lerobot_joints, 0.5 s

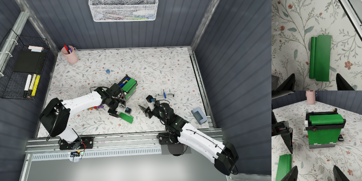R joints 45 30 10 0 0 0, 194 -117 133, 67 65 -35, 69 -72 0, 58. L joints -47 95 58 -40 24 68, 168 18 59, -16 -43 -89, -88 46 -6, 66. Camera -146 -48 965, 46 -3 -89, -5 -100 0
{"right_j1.pos": 44.9, "right_j2.pos": 30.3, "right_j3.pos": 9.6, "right_j4.pos": 0.3, "right_j5.pos": 0.4, "right_j6.pos": -0.2, "right_grip.pos": 62, "left_j1.pos": -46.9, "left_j2.pos": 94.9, "left_j3.pos": 58.2, "left_j4.pos": -40.5, "left_j5.pos": 24.1, "left_j6.pos": 68.0, "left_grip.pos": 70}

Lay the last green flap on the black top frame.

{"right_j1.pos": 44.9, "right_j2.pos": 30.3, "right_j3.pos": 9.5, "right_j4.pos": 0.3, "right_j5.pos": 0.4, "right_j6.pos": -0.2, "right_grip.pos": 62, "left_j1.pos": -48.0, "left_j2.pos": 97.0, "left_j3.pos": 56.8, "left_j4.pos": -38.4, "left_j5.pos": 26.9, "left_j6.pos": 70.0, "left_grip.pos": 71}
